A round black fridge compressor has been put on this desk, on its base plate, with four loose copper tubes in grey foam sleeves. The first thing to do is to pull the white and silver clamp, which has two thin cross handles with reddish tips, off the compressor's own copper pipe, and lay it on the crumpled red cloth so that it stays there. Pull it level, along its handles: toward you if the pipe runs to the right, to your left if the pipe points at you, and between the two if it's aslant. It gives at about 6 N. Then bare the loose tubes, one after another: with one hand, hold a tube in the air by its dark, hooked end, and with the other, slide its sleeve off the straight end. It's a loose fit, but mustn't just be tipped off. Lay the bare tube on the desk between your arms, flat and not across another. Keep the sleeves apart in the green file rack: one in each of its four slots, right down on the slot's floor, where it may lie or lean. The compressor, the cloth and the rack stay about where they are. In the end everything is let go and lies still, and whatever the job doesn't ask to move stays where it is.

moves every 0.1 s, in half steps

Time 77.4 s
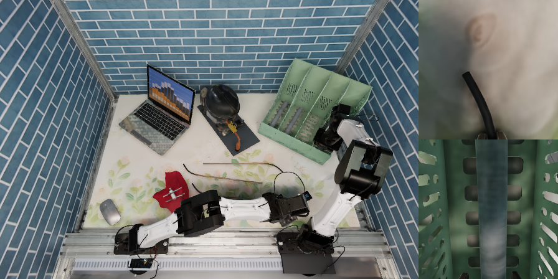C559 R627718369512598518584499445030 L579730303546586522543500410005

R510442512530502480500 L468426506499498508496
R509424508536502475500 L461392509499498506496
R507408505541502471500 L452362527502486499496
R504402507544500469500 L449336542503476487496
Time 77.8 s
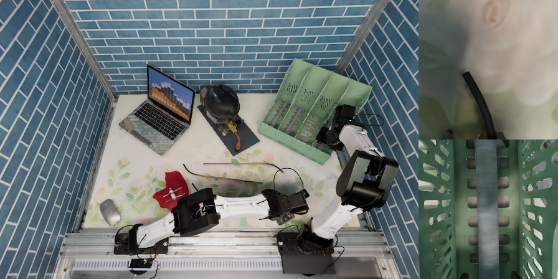C559 R628708370523591534583500445030 L573723304540589522545501411005

R486406501540492472500 L420352564504454483496
R470412491534486475500 L386392579506436485496
R442424483520470483513 L353438586505420493496
R418436477510460490513 L347462588505412496496
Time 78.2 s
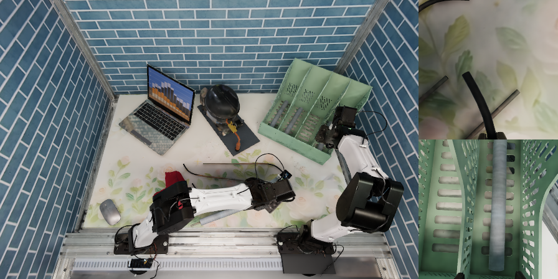C559 R623695368528582550588499453039 L556711314534587534569501428005

R401452475502452493511 L348462587506406495496
R388470468496448498505 L347456582508404494496
R380488465493448501500 L346452578508402494496
R380494465493448501500 L347454575509400495496
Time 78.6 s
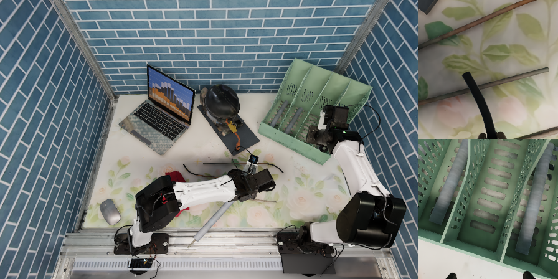C559 R606688366516581557597497477047 L534711327514587547595502467005

R378498463493446501500 L348458571509400498496
R381498463494446499500 L348464564507402499496
R381498463494446499500 L347466559507402502496
R383500462494446499500 L346464555505402503496
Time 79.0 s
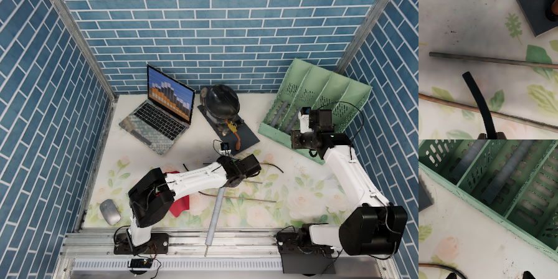C559 R590686363502582558600496501047 L517710338493587550599502510005

R383500462493446501500 L347460554505404503496
R383500462493446501500 L353458554505404503496
R383496462494446499500 L356462555507406505496
R383488465496446501500 L354470553504408507496
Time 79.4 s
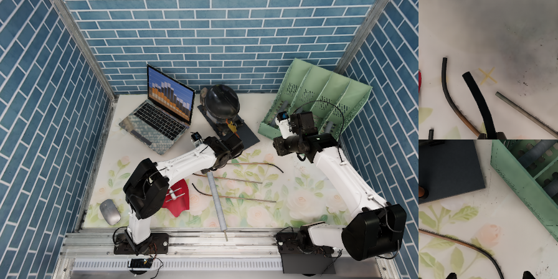C559 R569687357485584552594496533047 L493706351469586540578499562005

R384484469498446501500 L349478550499410511496
R383482475497446503500 L346480549496410511496
R382490473496446501500 L345476548496414511496
R380494472494446502500 L345474545493418511496
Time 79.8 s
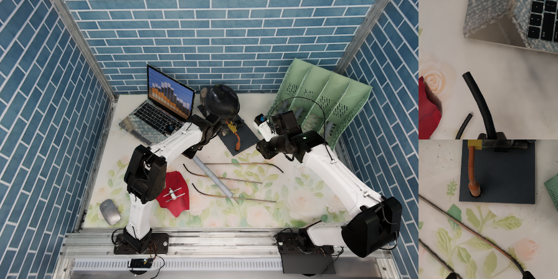C559 R550684354471584546581496558047 L470706364453586521540499592005

R381498469496444501500 L354476540492428509496
R379500470497444503500 L366476536492436509496
R383512472497444503500 L394480526492454506496
R386524472497444503500 L420480517491466505496
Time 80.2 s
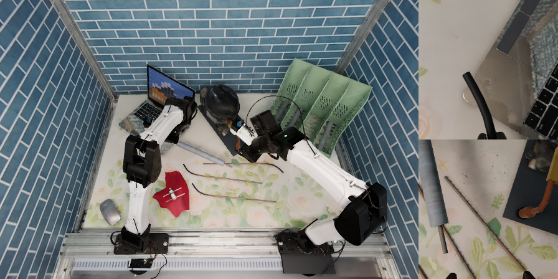C559 R532685350460585534561497579047 L450706376448585506507497600005

R404538475497450503500 L455482496491484505496
R417542481498456504500 L479482484490494503496
R439536486498468504500 L493482472488500505496
R451530488498476504500 L495482473488500505496
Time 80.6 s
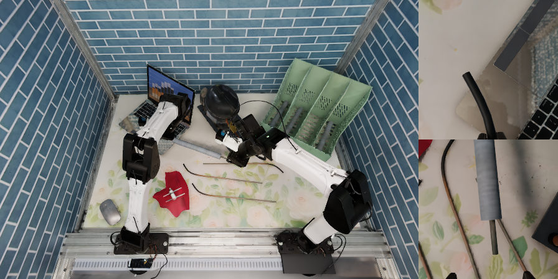C559 R522693348456587523545499589047 L446706378448585503501497600005

R467516491498484504500 L497482474490500503496
R476508494501490504500 L496482477490500503496
R483502496501494504500 L499484480493502504496
R485500497501496504500 L500486484494502502496
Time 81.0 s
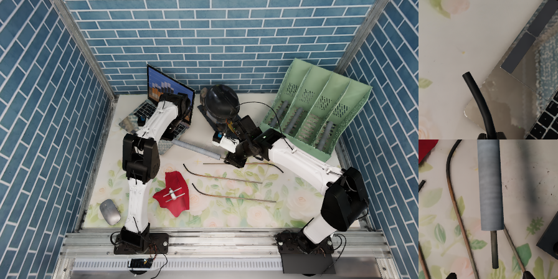C559 R520694347455586522541499591047 L445704376447585500501500600005

R488502495 L501492489
R486502493 L501492494
R489504493 L502494499
R493504495 L500494503
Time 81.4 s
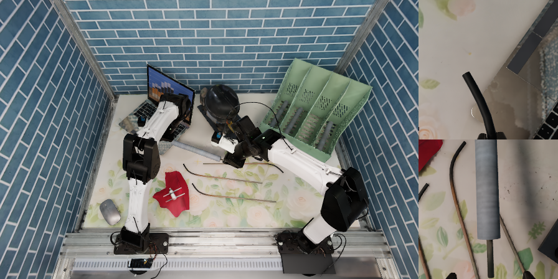C559 R518694347453586522540499592047 L445704374446584498501503600005

R497506497 L500494503
R500506497 L500494503
R503506497 L500494503
R503506497 L500494503
R503506497 L500496503
